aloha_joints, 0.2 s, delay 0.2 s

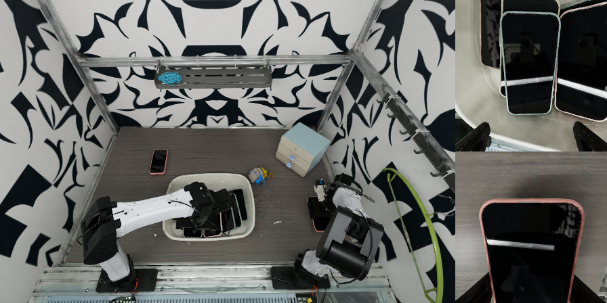R joints -31 82 45 -44 -2 -31, 222 -430 38, 15 -6 -99, 0 -100 6, 74. L joints -64 99 79 -76 -13 -64, 163 69 107, 14 21 -97, 2 -98 -21, 90. Camera -128 -42 885, 63 -1 -78, -2 -100 0
[-1.114, 1.736, 1.376, -1.335, -0.228, -1.117, 1.00, -0.539, 1.425, 0.788, -0.768, -0.028, -0.537, 0.82]

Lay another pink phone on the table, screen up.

[-1.114, 1.732, 1.369, -1.359, -0.250, -1.130, 1.00, -0.555, 1.428, 0.776, -0.732, -0.045, -0.560, 0.66]
